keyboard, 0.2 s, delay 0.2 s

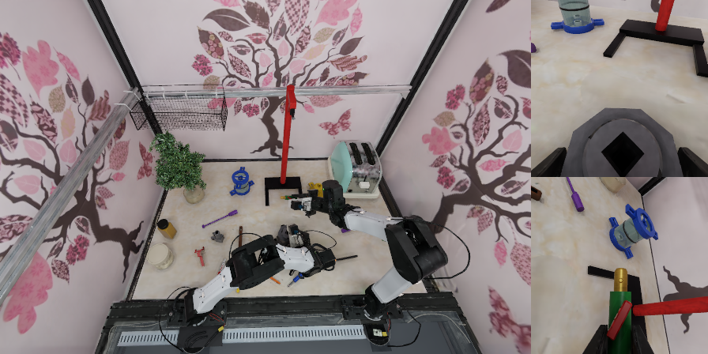R 116 748 512, -74 43 52, 8 -72 69, 17. L 89 856 397, -30 38 87, 94 0 33, 87. Camera 894, -1 76 65, 100 1 0

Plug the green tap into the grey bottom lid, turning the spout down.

R> x17
